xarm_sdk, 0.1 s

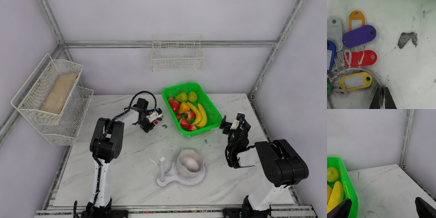R 424 -325 153, 95 -30 -6, -30 -95 3, 92. L 471 121 14, 26 -33 -91, -80 -60 -1, 6. Camera -127 58 889, 65 -1 -76, -1 -100 0
right.set_servo_cartesian([424.1, -324.6, 153.5, 155.9, -86.5, 6.9])
right.set_gripper_position(850)
left.set_servo_cartesian([471.2, 121.5, 14.2, -179.4, -24.9, -53.4])
left.set_gripper_position(54)

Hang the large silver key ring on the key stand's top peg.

right.set_servo_cartesian([424.1, -324.6, 153.6, 155.9, -86.5, 6.8])
left.set_servo_cartesian([462.9, 125.6, 1.4, -180.8, -22.6, -52.3])
left.set_gripper_position(0)
